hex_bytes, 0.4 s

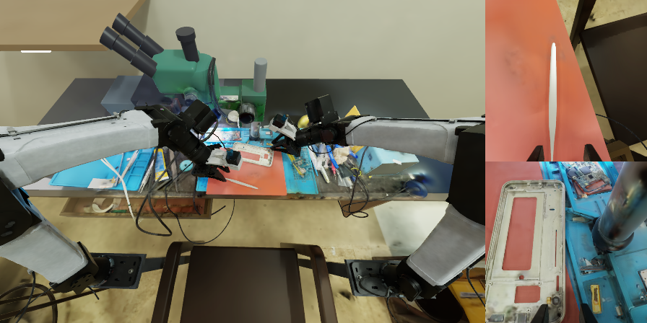R 111 501 344, -73 66 19, 27 2 96, 24. L -63 473 214, 53 82 -19, -31 -2 -95, 31. Camera 541, -1 87 48, 100 1 0

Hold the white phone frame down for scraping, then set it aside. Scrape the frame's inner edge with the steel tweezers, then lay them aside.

7307EA8C67F17ED81EC0B7327759CE80D7CE7F8AED
